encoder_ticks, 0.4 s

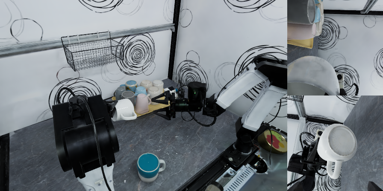R joints 33 81 23 52 -14 78, 308 -55 187, 67 73 -12, 6 -21 -98, 78. L joints -10 102 49 43 56 -83, 405 93 204, 39 -92 -8, 5 -7 100, 10. Camera -140 326 615, 69 -49 -54, -58 -82 0
2421,2972,2304,2635,1885,2935,78,1937,3211,2606,2535,2690,1107,10

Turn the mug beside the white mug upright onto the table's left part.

2123,2978,2484,2155,1478,2347,94,2063,3036,2609,1871,2614,1661,0
